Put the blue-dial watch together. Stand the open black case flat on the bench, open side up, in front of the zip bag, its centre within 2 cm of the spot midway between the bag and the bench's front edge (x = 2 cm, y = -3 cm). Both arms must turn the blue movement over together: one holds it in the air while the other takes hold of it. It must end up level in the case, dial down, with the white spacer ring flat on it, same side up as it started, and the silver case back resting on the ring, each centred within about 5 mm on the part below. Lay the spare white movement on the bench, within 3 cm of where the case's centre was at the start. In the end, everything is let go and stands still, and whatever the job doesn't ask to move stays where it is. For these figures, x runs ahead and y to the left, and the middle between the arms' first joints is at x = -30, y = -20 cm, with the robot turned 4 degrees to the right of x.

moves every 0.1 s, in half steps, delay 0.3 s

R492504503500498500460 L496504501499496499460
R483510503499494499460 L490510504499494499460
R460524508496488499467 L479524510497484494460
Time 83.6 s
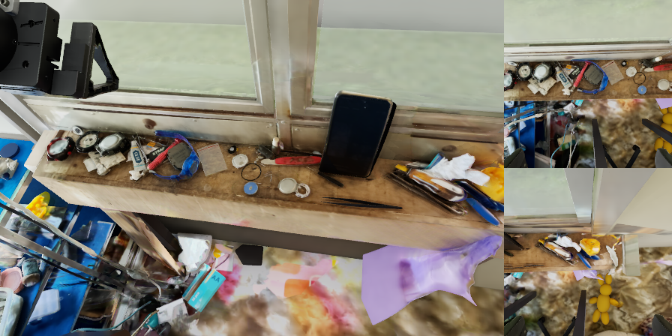C560 R580559293505587549599503484093 L448559313507589546599499486093

R438532514494482497487 L467538515497476492468
R452520511497488497493 L475530511497480492478
R453520513499490496500 L476528515499478490494
R452522514500490494500 L474528520501474487500
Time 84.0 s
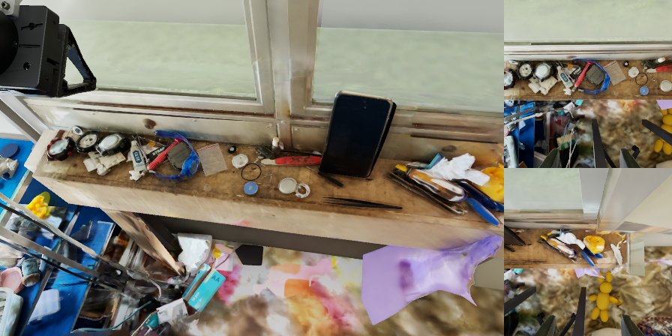C560 R576563293503588547599503489045 L446561313506589545599499490036

R435534517497484494500 L467540521499470484500
R428536518497482494500 L466546523499468484500
R432534520497484494500 L466544525499468484500
R432536522497484494500 L465544527499466484500
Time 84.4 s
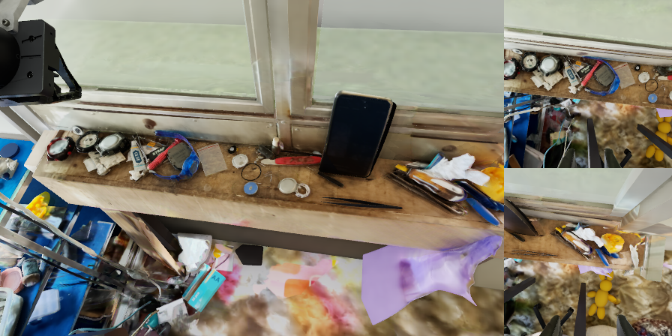C560 R566568295499590543600502500042 L441566315503590544600496502022

R459526518497492497500 L476530521499476487500
R458530520496490496500 L476530521500476486500
R449534520496488496500 L474534520500474486500
R432542522494482494500 L467544521497468483500
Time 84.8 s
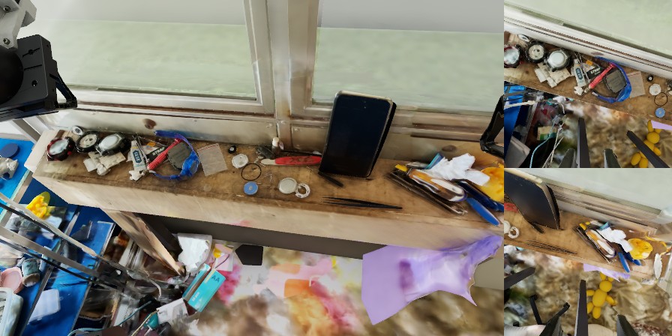C560 R553574297495592540599500513042 L434573318501591542598491518022

R450534515496488496500 L477536517497476486500
R453532518496490496500 L479534518499476487500
R448532518496488496500 L476536518499474487500
R431540521493482496500 L466544520497468486500
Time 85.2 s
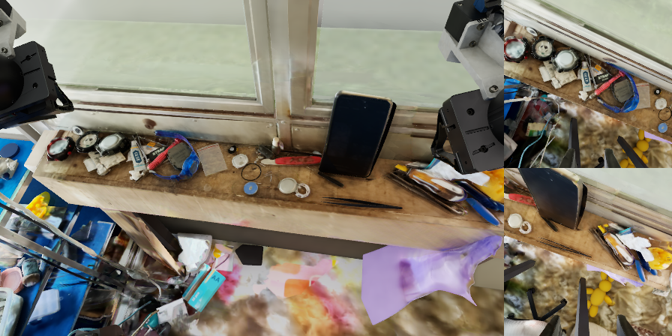C560 R544580299492593536597499523042 L429578321500591541594487530022

R449532517494488497500 L476536515496476487500
R450530518497488497500 L475538517497474486500
R445528518497486497500 L473538515499472487500
R428538521496480496500 L465546518497468486500
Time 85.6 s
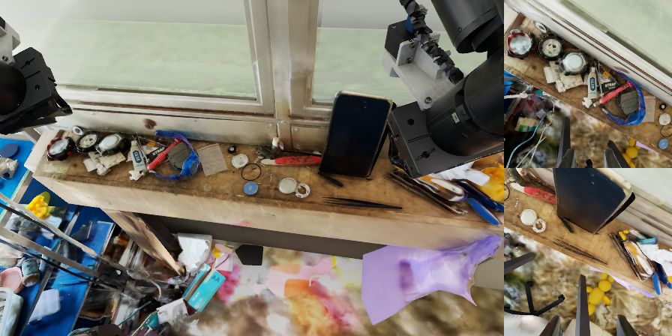C560 R535586301491595531595499532042 L424584324498592540589483542022

R446528517497486497500 L476538513496476487500
R446522522499486499500 L475536514497474486500
R441516525500484500500 L473538515497472486500
R424526528499478499500 L466548517496468484500
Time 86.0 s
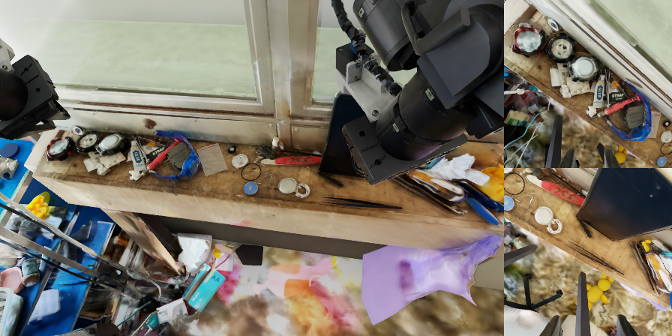C560 R526593302490596526591498541042 L419589326498592538583480553022

R441522520499484499500 L477540511496476487500
R442522518497482500500 L477540511496474487500
R438520520497480500500 L473540513497472486500
R421528525496476499500 L465548515496468484500
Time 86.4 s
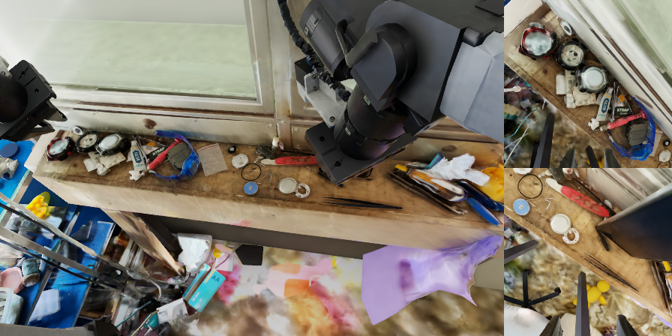C560 R517598305490597522588498548042 L414594329497593536574478563022

R438524514496480499500 L475540511496474487500
R439528513494480500500 L479538513499474487500
R438526514494478500500 L479538516499472487500
R424532520493474499500 L473548518497468486500
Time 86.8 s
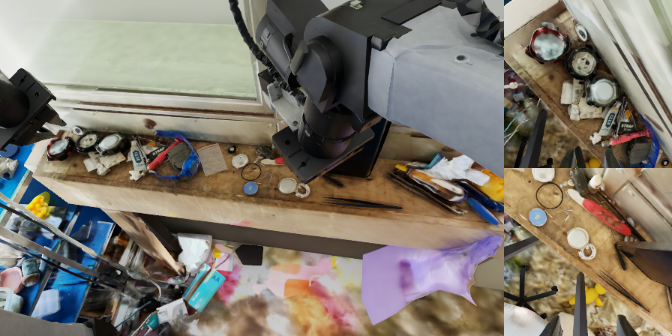C560 R508603308490598519583498556042 L409601331497594534565476572022

R422550515490472499500 L473562518494464483500
R431558510489472497500 L479558521496464484500
R443554508489474497500 L482550521497466486500
R458534508492480500500 L487536516499472490500
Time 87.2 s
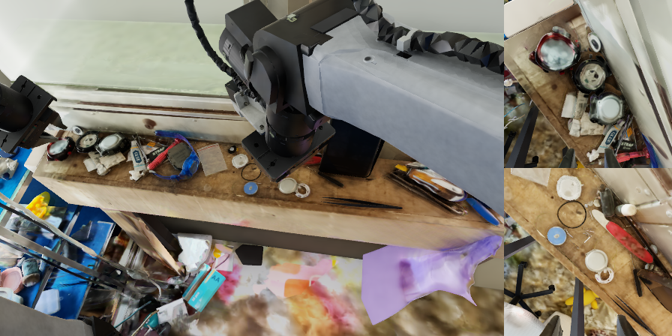C560 R498609311489598516577499564042 L405607333497595533554474580022

R465528507494482500500 L489530514499476490500
R472526503494484500500 L490526510497478492500
R473528501494484500500 L491528508497480492500
R475528500494486500500 L493524507496482493500
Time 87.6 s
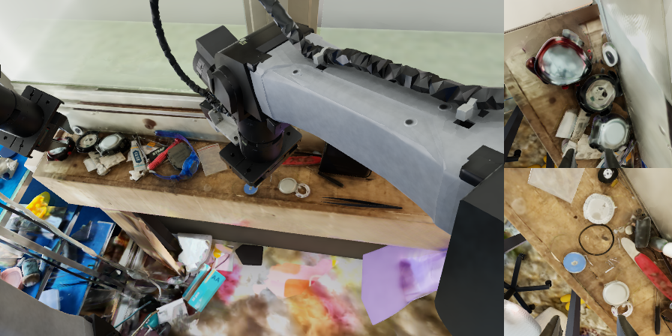C560 R490618313489599510570501571042 L403614336498595531541473587022

R477524500494486500500 L493518507497484494500
R479518501496488501500 L494516506497486494500
R480516503496490501500 L494514508499488496500
R480516500496490501500 L494514508499490496500
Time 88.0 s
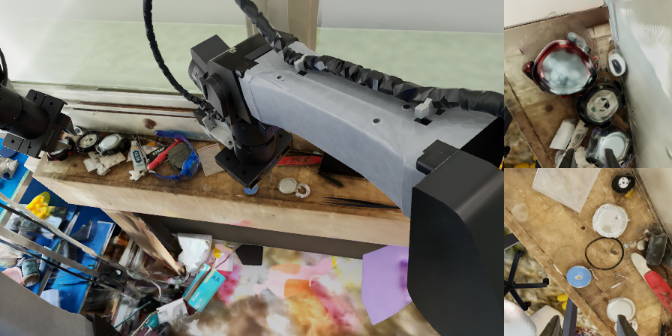C560 R488622314489599507566502575042 L402618337498596530533473590022

R482518499494490500500 L496514507499490496500
R483516497494490500500 L494512506499492496500
R487512496494492500500 L497508503497492497500
R490506493496494501500 L497506503497494497500
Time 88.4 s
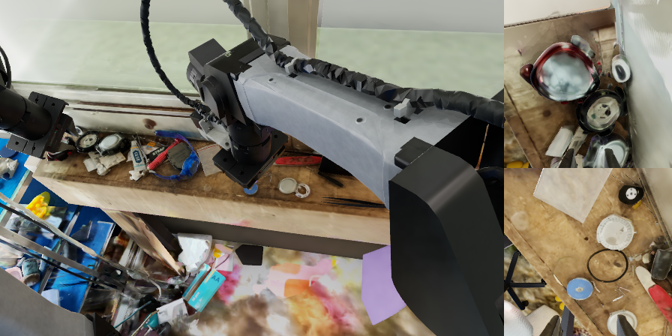C560 R487624315489599506564502577042 L401620338498596529529472592022

R492504491497496500500 L499506501497496497500
R492502491 L499506501
R493504493 L499506499
R493504493 L499504499
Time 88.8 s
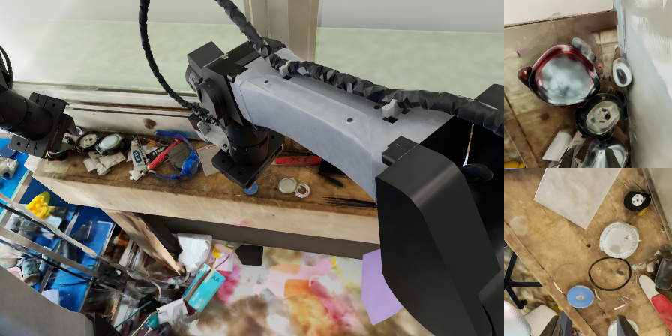C560 R486626316489599506562503578042 L401621339498595530527472592022

R496502496 L500504497
L501502496
L501502496
L501502496
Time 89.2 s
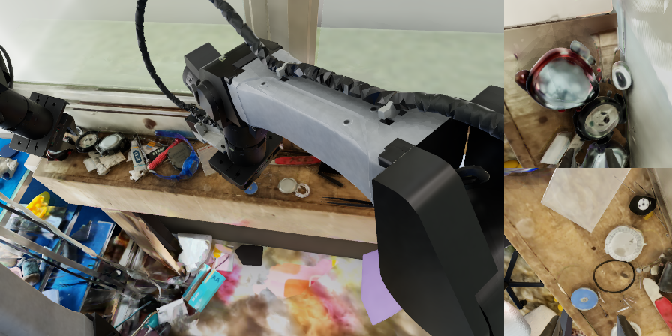C560 R485626316488599505561503579042 L400621339498596529526472592022

hold
hold
hold
hold
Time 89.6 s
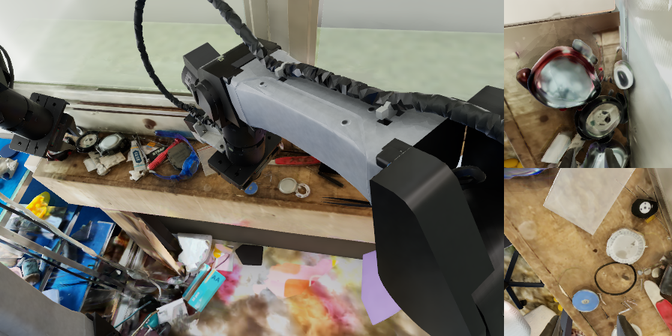C560 R484626316488599505561503579042 L401621339499596529526473593022

hold
R504504496 L497504500
R507510490 L496510501
R507520490 L496520501
R507526490 L497526503
R501514499 L499520504
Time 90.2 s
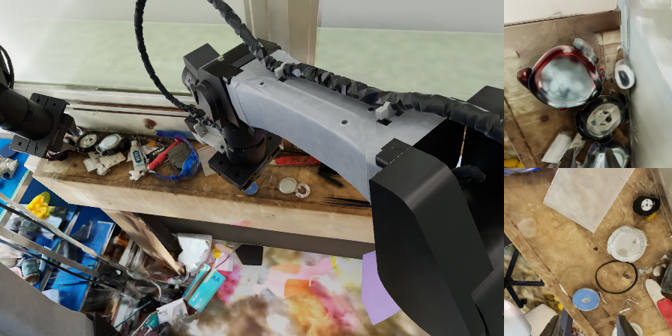C560 R485626315489599504561503579042 L401622339499596528525473593022

R497510503 L500524500
R496510504 L501524499
R499512501 L503526497
R500516500 L501528496
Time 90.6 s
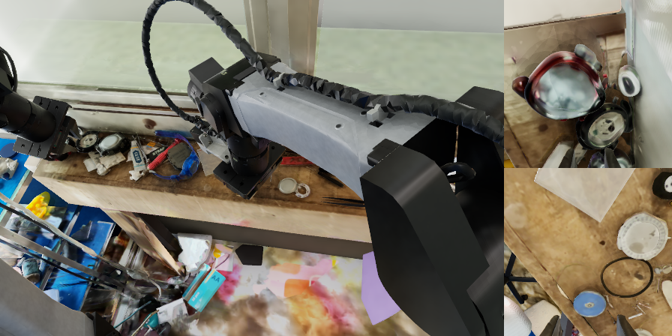C560 R486630313490600502561504579042 L400624339499596528525473593022

R501520499 L501526496
R500518500 L501524499
R499516501 L500520500
R500514500 L500516500
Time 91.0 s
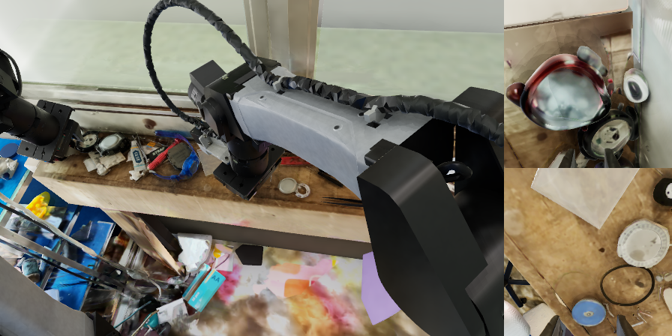C560 R486632314489599503561504579042 L400627339499596528525473593022

R501514499 L501512499
R503512497500500500495 L501510496500500500495
R503512497499500499495 L501510496500500500495
R503512497499500499490 L503508494500500500490
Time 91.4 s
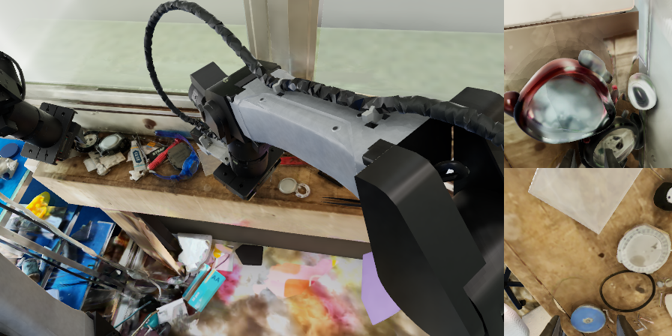C560 R485633314489599504561503579042 L400628340499596528525473593022

R504510496497500500490 L501504499500500500491
R503508497500500500490 L501504499500500500493
R503504497500500500490 L503504497500500500494
R503504497500500500490 L503504497500500500495
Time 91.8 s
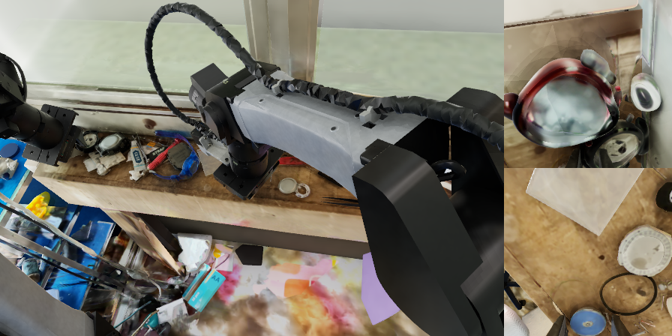C560 R485633314489599504561504579032 L400629340499596529525472593014

R503504497499500499490 L503504497500500500495
R503504497499500499495 L503504497499500499505
R503504497499500499495 L503504497
R503504497499500499495 L503504497
